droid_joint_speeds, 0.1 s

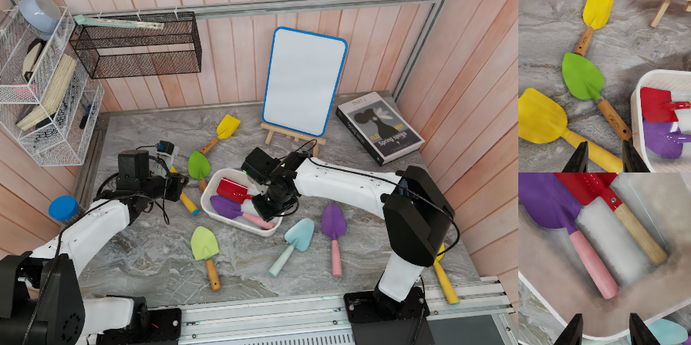R joints 47 100 73 -50 0 19, 248 -36 97, 14 17 -98, 49 -87 -8, 35. L joints -9 77 42 -9 17 5, 353 201 130, 63 -39 -67, -41 -90 14, 28. Camera -116 1 846, 55 -2 -84, -8 -100 -2

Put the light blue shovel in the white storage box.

[0.14, -0.11, -0.10, -0.13, 0.15, 0.81, 0.56, 0.00, 0.00, 0.00, 0.00, 0.00, 0.00, 0.71]
